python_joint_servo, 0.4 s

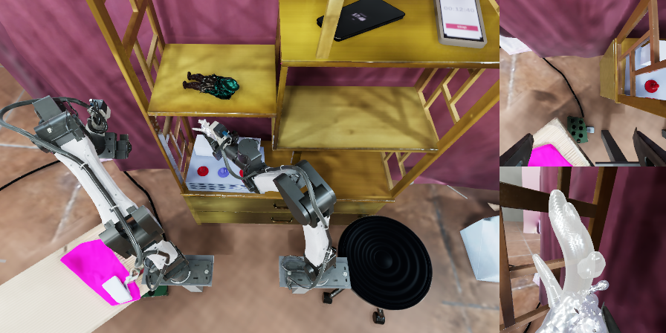R joints 38 112 55 61 -12 -8, 408 137 211, 64 76 9, 74 -65 16, 27. L joints 40 89 111 -89 19 37, 275 381 311, 49 -1 -87, -1 -100 0, 92. Camera -163 -16 983, 49 1 -87, 2 -100 -1
right.servo_j([0.657, 1.950, 0.958, 1.073, -0.209, -0.146])
right.gripper.move(0.027)
left.servo_j([0.706, 1.556, 1.934, -1.550, 0.339, 0.645])
left.gripper.move(0.092)

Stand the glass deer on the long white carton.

right.servo_j([0.646, 1.983, 0.979, 1.078, -0.229, -0.143])
right.gripper.move(0.024)
